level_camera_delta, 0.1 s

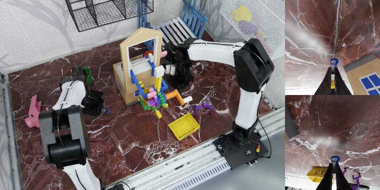R 161 803 504, -2 99 -15, 88 8 47, 9. L -176 807 411, 27 95 14, 21 -20 96, 8. Camera 857, 0 86 51, 100 0 0

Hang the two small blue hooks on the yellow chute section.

R473489526525470526491 L519475530538511477492
